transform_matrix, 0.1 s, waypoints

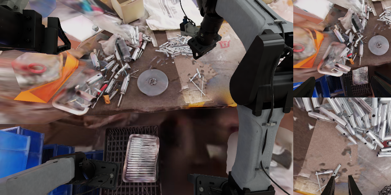R 467 -126 71, 5 1 -100, 69 -73 3, 23. L 276 274 301, 48 0 -88, -1 -100 -1, 92. Camera 53 1 545, 40 10 -91, 12 -99 -6
right matrix: 0.726 0.686 0.049 0.467 0.687 -0.727 0.009 -0.126 0.042 0.027 -0.999 0.071; gripper: 0.023
left matrix: 0.879 -0.011 0.477 0.276 -0.012 -1.000 0.000 0.274 0.477 -0.006 -0.879 0.301; gripper: 0.092

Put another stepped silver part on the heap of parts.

right matrix: 0.954 0.300 -0.024 0.445 0.300 -0.954 -0.001 -0.135 -0.023 -0.007 -1.000 0.048
left matrix: 0.878 -0.011 0.478 0.276 -0.013 -1.000 0.000 0.274 0.478 -0.006 -0.879 0.301
